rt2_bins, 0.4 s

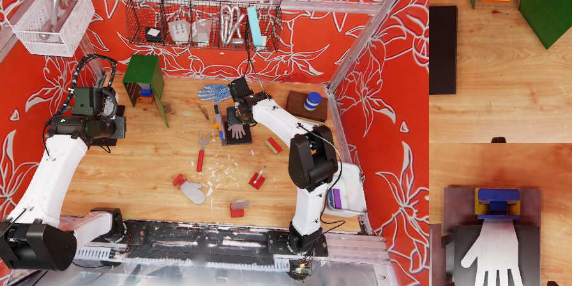R 440 -100 110, 46 3 -89, 16 -99 5, 63. L 295 310 217, 58 1 -82, 2 -100 0, 0. Camera -118 -13 857, 50 1 -86, 6 -100 2

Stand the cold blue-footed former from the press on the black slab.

0 134 126 116 125 130 125 75 128 128 128 128 128 128 255
